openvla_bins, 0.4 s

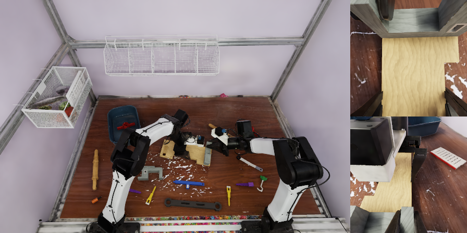R 168 138 935, -89 12 44, 21 -76 62, 14. L 71 172 958, 50 63 60, -22 76 -61, 77. Camera 886, 0 -63 -78

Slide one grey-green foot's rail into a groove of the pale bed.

123 137 124 117 123 126 0 128 123 131 133 127 124 182
